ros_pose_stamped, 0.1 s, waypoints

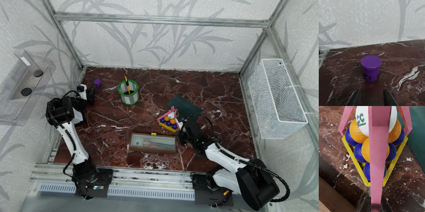R 250 -138 61, 58 38 -72, 55 -84 0, 10. L 506 430 44, 97 -23 -9, -23 -97 0, 30. Camera -139 -43 972, 51 3 -86, 6 -100 0
right_pose: {position: {x: 0.2502, y: -0.1379, z: 0.0609}, orientation: {x: -0.888, y: -0.264, z: -0.360, w: 0.109}}
right_gripper: {position: 0.0096}
left_pose: {position: {x: 0.5057, y: 0.4295, z: 0.0440}, orientation: {x: 0.732, y: -0.088, z: 0.671, w: 0.079}}
left_gripper: {position: 0.0303}

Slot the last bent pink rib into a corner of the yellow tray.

right_pose: {position: {x: 0.2584, y: -0.1340, z: 0.0583}, orientation: {x: -0.886, y: -0.264, z: -0.365, w: 0.110}}
right_gripper: {position: 0.0000}
left_pose: {position: {x: 0.5059, y: 0.4290, z: 0.0444}, orientation: {x: 0.733, y: -0.092, z: 0.669, w: 0.083}}
left_gripper: {position: 0.0296}
